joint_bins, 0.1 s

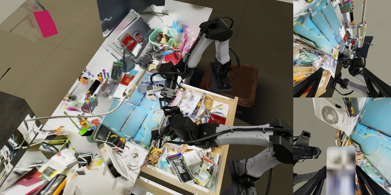R joints 24 108 46 35 -47 54, 346 -17 103, 24 92 -30, 17 -35 -92, 66. L joints -17 82 54 -8 38 -65, 345 97 203, 44 -77 -46, 21 -41 89, 92. Camera 428 667 1140, 1 -59 -81, -100 -1 0

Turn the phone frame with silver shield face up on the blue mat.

129 126 121 143 137 151 167 123 134 122 151 127 114 255
